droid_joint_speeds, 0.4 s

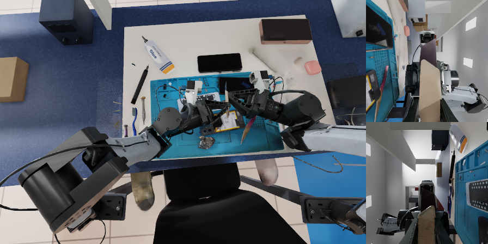R joints 35 121 47 75 -36 90, 346 -39 129, 33 94 1, 1 1 -100, 22. L joints -46 122 50 73 23 -90, 312 -22 129, 35 -94 0, 0 0 100, 27. Camera 160 100 608, 22 1 -98, 1 -100 -1

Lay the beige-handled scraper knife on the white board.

[-0.03, -0.03, -0.04, -0.02, -0.03, -0.02, 0.58, 0.02, -0.01, -0.04, 0.05, 0.02, -0.02, 1.00]
